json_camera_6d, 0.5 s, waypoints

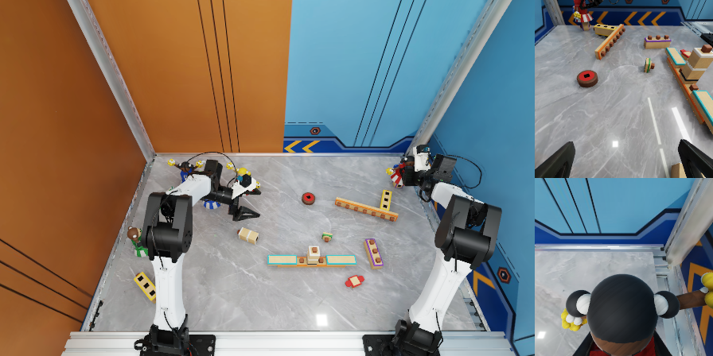R 537 -27 1050, -3 -29 96, 100 0 3, 40. L -36 88 942, 92 27 27, -3 75 -66, 92. Camera 883, 0 -64 -77
{"right": {"position": [0.537, -0.027, 1.050], "rotation": [0.007, -0.958, -0.288, 1.000, -0.002, 0.031], "gripper": 0.040}, "left": {"position": [-0.036, 0.088, 0.942], "rotation": [0.381, -0.601, -0.702, -0.028, 0.752, -0.659], "gripper": 0.092}}

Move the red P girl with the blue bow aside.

{"right": {"position": [0.540, -0.040, 1.044], "rotation": [-0.014, -0.941, -0.337, 1.000, -0.018, 0.008], "gripper": 0.000}, "left": {"position": [-0.036, 0.088, 0.942], "rotation": [0.382, -0.602, -0.702, -0.028, 0.751, -0.659], "gripper": 0.093}}
